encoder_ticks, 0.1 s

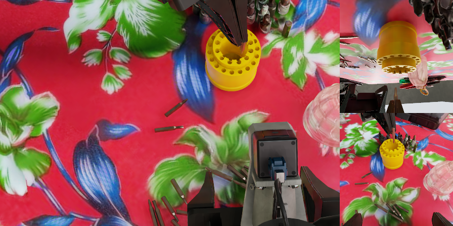R joints 59 97 36 29 3 2, 229 52 66, 48 70 -53, 82 -57 0, 78. L joints -7 97 62 -50 41 -98, 292 165 92, 0 -67 -75, 100 -1 1, 3. Camera 43 -74 833, 20 27 -94, 80 -60 0
2715,3149,2455,2382,2080,2066,78,1971,3150,2756,1481,2517,932,3

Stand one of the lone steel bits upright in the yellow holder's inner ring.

2715,3149,2455,2382,2080,2066,77,1971,3155,2750,1481,2520,927,0
